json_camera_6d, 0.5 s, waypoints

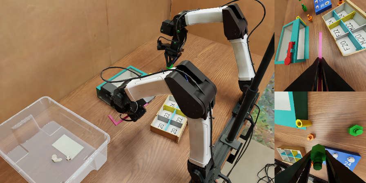R 175 -144 1171, -20 86 47, 54 -31 78, 32. L 5 73 932, 30 13 95, 63 72 -30, 8. Camera 779, 0 -75 -66
{"right": {"position": [0.175, -0.144, 1.171], "rotation": [-0.815, -0.411, 0.408, 0.545, -0.307, 0.780], "gripper": 0.032}, "left": {"position": [0.005, 0.073, 0.932], "rotation": [0.718, -0.684, -0.130, 0.631, 0.718, -0.295], "gripper": 0.008}}

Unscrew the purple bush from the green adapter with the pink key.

{"right": {"position": [0.175, -0.135, 1.125], "rotation": [-0.727, -0.439, 0.529, 0.582, 0.017, 0.813], "gripper": 0.000}, "left": {"position": [0.066, 0.037, 0.913], "rotation": [0.740, -0.638, -0.212, 0.628, 0.769, -0.123], "gripper": 0.000}}
